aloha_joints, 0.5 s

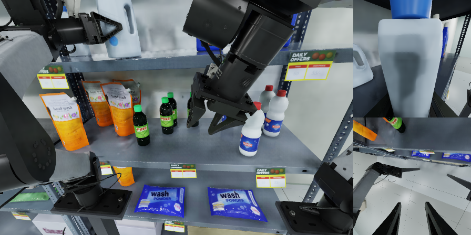R joints 95 80 88 -73 13 84, 11 1 268, 19 43 -88, 18 -90 -39, 47. L joints 27 43 59 -1 71 -12, 223 244 467, 71 -70 8, -70 -71 -2, 50. Camera -255 11 420, 89 13 -45, 12 -99 -5
[0.469, 0.745, 1.023, -0.022, 1.240, -0.217, 0.54, 1.653, 1.395, 1.534, -1.274, 0.225, 1.462, 0.51]

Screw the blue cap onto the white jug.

[0.469, 0.751, 1.004, -0.020, 1.058, -0.209, 0.11, 1.659, 1.401, 1.538, -1.288, 0.210, 1.464, 0.52]
